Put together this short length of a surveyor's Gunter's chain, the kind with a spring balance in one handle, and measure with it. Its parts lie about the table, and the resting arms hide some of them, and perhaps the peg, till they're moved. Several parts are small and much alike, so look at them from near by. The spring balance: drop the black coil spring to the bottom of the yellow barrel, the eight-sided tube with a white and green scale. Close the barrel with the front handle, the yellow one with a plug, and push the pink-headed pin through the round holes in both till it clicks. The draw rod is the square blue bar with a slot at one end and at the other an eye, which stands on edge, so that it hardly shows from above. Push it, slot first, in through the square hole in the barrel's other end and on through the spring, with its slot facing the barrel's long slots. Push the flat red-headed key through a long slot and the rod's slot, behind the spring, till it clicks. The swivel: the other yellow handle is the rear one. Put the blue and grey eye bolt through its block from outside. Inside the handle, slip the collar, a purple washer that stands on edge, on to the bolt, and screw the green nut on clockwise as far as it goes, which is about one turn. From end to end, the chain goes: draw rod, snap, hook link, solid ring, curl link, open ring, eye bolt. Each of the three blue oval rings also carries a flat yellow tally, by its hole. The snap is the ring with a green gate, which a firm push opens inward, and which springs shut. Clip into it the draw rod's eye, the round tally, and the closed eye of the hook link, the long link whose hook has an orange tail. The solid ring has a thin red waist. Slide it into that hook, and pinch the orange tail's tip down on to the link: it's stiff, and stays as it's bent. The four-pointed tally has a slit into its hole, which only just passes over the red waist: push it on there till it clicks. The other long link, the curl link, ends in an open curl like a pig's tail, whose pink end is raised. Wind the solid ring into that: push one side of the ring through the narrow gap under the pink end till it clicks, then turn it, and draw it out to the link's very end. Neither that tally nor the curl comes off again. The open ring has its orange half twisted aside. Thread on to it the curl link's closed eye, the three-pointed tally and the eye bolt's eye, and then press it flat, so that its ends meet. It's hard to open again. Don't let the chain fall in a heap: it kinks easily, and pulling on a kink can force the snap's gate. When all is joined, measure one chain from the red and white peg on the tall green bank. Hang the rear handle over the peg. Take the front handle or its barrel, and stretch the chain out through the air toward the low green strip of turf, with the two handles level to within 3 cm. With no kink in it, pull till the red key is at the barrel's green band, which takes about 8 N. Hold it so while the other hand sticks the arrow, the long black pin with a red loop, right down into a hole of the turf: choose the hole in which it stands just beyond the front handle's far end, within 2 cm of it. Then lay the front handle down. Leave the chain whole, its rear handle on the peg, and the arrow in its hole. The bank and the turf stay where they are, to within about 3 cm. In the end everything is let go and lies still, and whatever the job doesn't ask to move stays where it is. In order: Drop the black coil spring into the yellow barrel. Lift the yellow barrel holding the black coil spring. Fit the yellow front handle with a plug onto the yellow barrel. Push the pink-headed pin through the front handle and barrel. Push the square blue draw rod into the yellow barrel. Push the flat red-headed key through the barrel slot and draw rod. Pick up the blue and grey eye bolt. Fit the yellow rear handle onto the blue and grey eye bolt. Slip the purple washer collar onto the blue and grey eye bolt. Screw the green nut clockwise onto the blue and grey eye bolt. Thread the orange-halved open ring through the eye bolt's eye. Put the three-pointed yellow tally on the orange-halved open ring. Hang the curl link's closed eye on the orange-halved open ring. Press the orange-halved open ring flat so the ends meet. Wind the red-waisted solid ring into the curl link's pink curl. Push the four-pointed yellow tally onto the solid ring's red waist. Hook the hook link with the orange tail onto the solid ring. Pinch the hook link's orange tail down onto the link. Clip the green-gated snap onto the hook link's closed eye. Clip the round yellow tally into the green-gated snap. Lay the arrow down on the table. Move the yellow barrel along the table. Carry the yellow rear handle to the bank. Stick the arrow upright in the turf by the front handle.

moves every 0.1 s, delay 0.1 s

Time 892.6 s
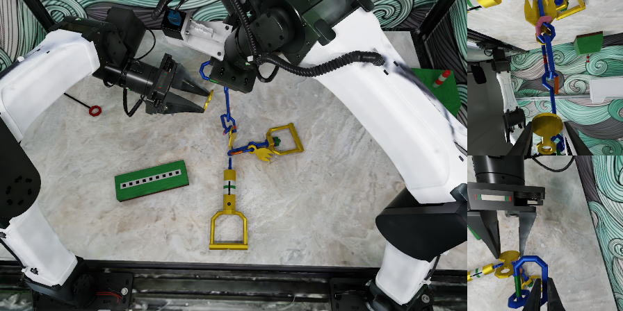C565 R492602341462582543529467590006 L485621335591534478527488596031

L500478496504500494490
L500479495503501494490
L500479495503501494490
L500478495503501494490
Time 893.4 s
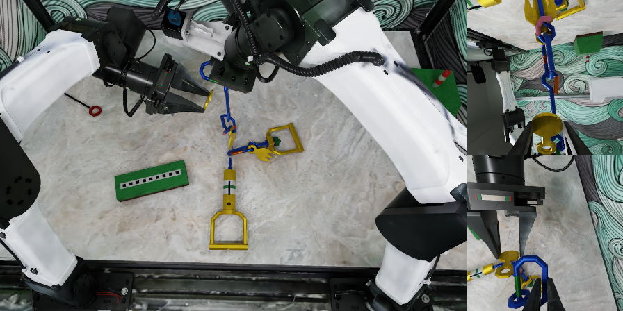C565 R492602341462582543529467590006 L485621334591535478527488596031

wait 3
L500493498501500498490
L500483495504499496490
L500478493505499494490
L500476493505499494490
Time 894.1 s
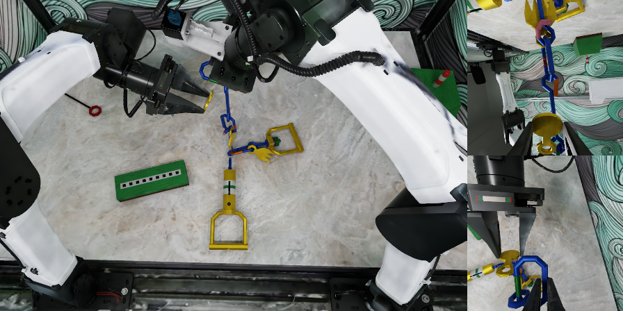C565 R492602341462582543529467590006 L485622334591535479526488596031

L500474495506500494490
L500478497504500495490
L500482497503501496490
L500482497503501496490
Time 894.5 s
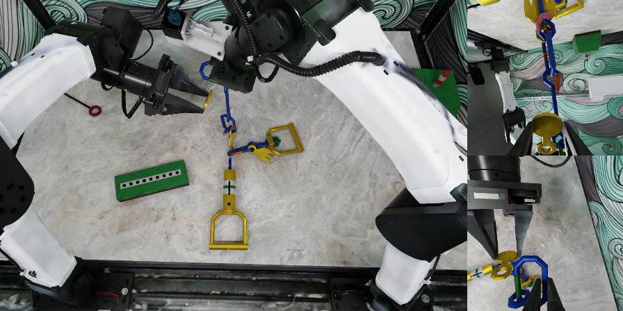C565 R492602341462582543529467590006 L485620334592534480526487596031

L500482497503501496490
L501482498503500496490
L501482498504500496490
L501482498504500496490
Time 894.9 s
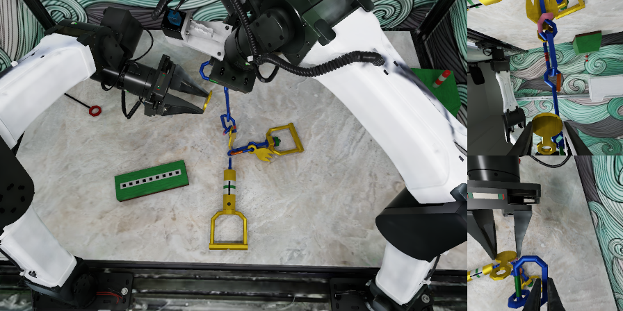C565 R492602341462582543529467590006 L484620333592534480526488596031

L500482497504501496490
L500482497503501496490
L500482497503501496490
L500482497504501496490
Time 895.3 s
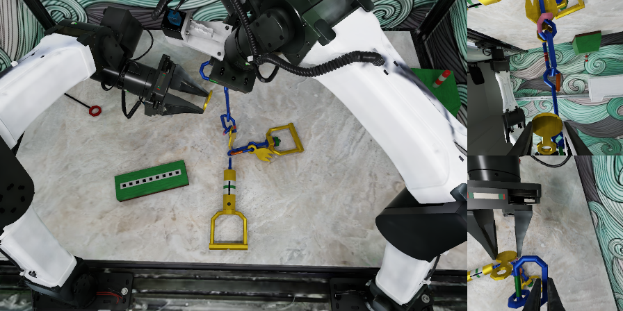C565 R492602341462582543529467590006 L484620333592534480526488596031

L501482498504501495490
L501482498504501495490
L501481500504501496490
L501480501504501496490
L501480501504501496490
L501483501504501496490
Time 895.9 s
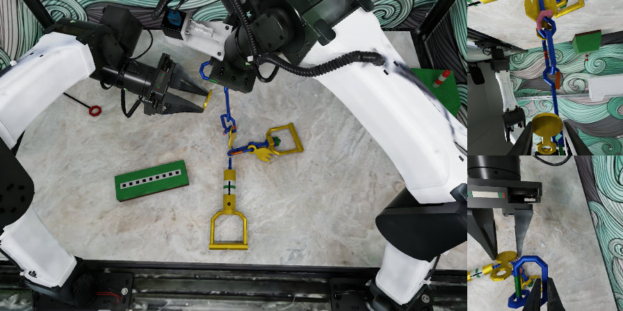C565 R492602341462582543529467590006 L485619334592534480526486596031

L501486500503501496490
L501486500503501496490
L501486500503501496490
L501486500503501496490
L501486500503501496490
L501486499502501496490
L501488499502501497490
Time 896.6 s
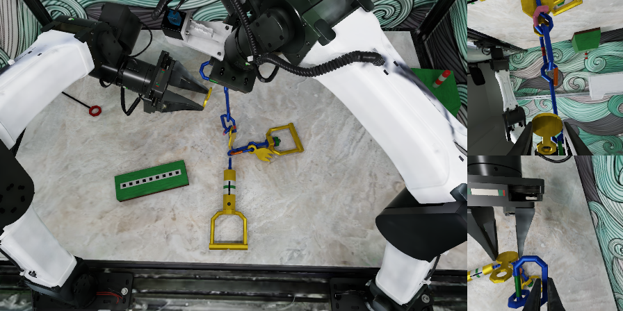C565 R492602341462582543529467590006 L485617334592533480526484595031

L500491499
L500494499
L500495499
L500495499
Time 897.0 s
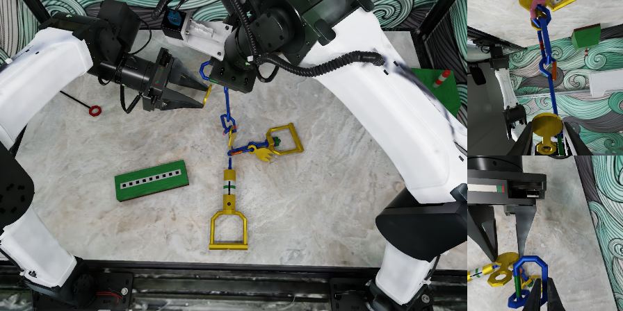C565 R492602341462582543529467590006 L485616334592533480526484595031

L500495499
L500495499
L500495500
L500495500
L500496500
L500497500
L500497500
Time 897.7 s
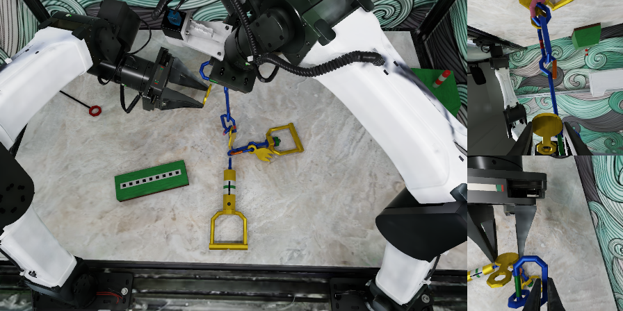C565 R492602341462582543529467590006 L485616334593532480526484595031

L500497500
L500497500
L500497500
L500498500
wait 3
L500498502
L501497504
L501497506
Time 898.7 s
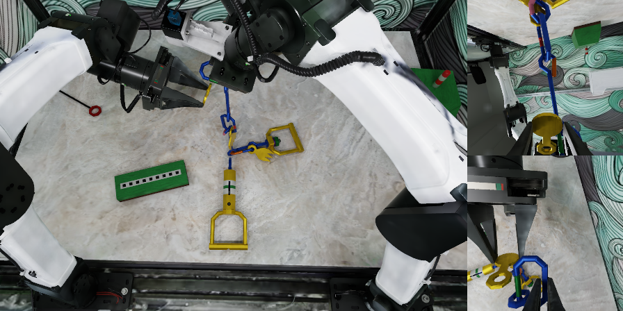C565 R492602341462582543529467590006 L485614334593532480526482595031

L502499507499501500490
L502502508
L502504509
L503503508498501500490
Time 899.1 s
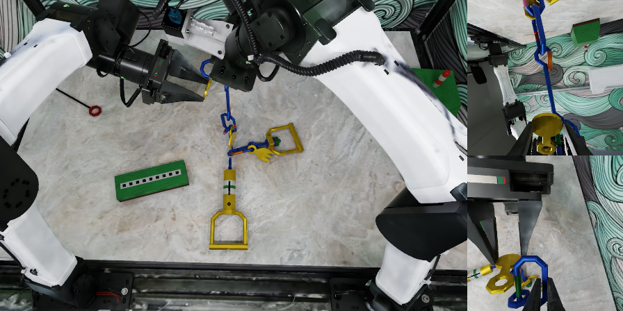C565 R493602343462582544530466589006 L486613336593531479527483595031

R499501497 L504503507498502500490
R499501497 L504504506
R499501496 L503504504
R499501496 L502505501
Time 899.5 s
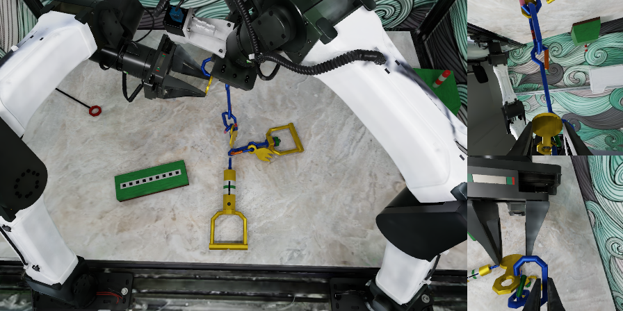C565 R493602343463582544531466589006 L486612337592531478529483594031

R499501496 L501505502
R499501497 L502505503
R499501497 L502505503
R499501497 L502505503
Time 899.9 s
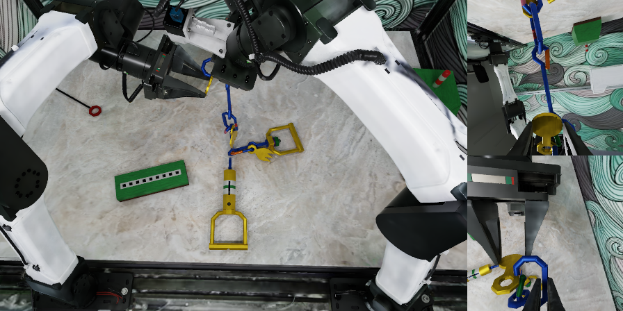C565 R493602343463582544531466589006 L486612337592531477529483594031

R499501497 L502505503
R499501497 L502505503
R499501496 L502505503
R499501497 L502505503
R499501497 L502505503
R498501497 L501505504
R498501497 L501505503
R498500497 L501505503
R498500497 L501505503
R498500497 L501505503
R498500497 L501505504
R498500497 L502505506
R498500498 L502505506500500500490
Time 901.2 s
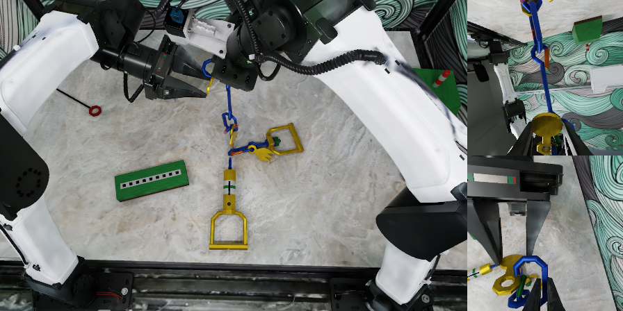C565 R493602342463582544530466589006 L487612337592530477529483594031

R498500498 L502506507
R498500498 L501506506
R498499498 L500506505
R498499498 L499506504
